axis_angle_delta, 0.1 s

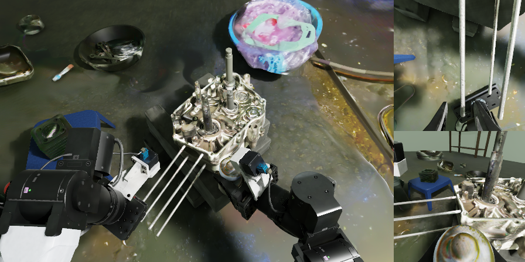R 240 -12 249, 63 76 -16, 77 -63 6, 46. L 155 171 228, 26 -10 -96, -52 -85 -5, 36. Camera -15 -7 738, 58 10 -81, 6 -99 -8

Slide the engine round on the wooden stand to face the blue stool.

right position: 0.0 0.5 0.4; rotation: 0.56 0.36 0.74 0.9; gripper: 0.1
left position: 0.0 -0.1 0.3; rotation: -0.53 -0.78 0.32 0.3; gripper: 3.6
